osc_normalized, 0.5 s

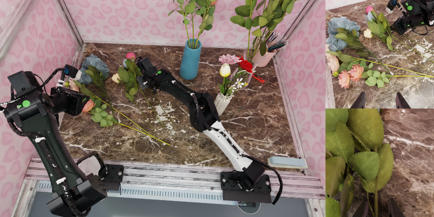R 481 163 16, 53 34 -78, 54 -84 0, 27. L 208 333 281, 66 -24 -72, -34 -94 0, 40. Camera -122 28 871, 46 3 -89, 6 -100 0

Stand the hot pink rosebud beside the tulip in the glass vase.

[0.003, -0.003, -0.005, -0.007, -0.003, 0.003, 0.43, 0.000, 0.000, 0.000, 0.000, 0.000, 0.000, 0.12]
